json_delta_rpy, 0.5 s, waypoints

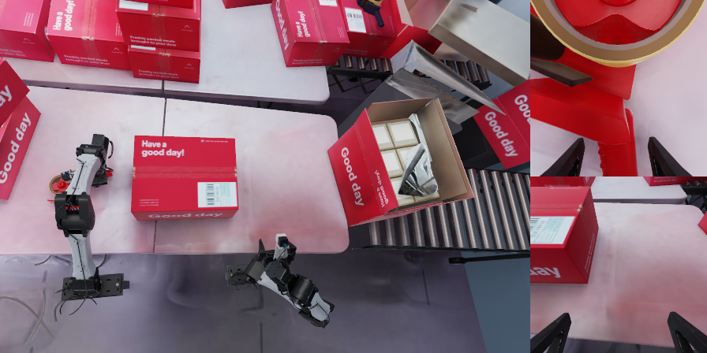R 109 -355 235, 85 3 -52, 2 -100 -2, 95. L 427 330 32, -9 26 -96, 96 28 -1, 62. Camera -9 -23 1415, 29 -25 -92, -8 -97 24

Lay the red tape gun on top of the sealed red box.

{"right": {"position": {"x": 0.0, "y": -0.1, "z": 0.0}}, "left": {"position": {"x": -2.1, "y": 1.5, "z": -5.6}, "rotation": {"roll": 0.7, "pitch": 0.3, "yaw": 0.2}, "grip": 0.00}}
